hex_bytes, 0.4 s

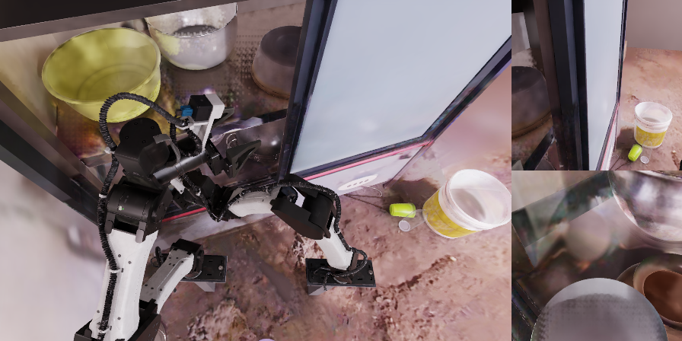R -258 796 398, -83 37 43, 46 0 89, 48. L -19 424 335, 84 2 55, 55 -1 -84, 91. Camera 909, 2 87 49, 100 -2 0

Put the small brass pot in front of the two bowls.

81D64BBC973A7FA7C89B08347F581281583D82B042
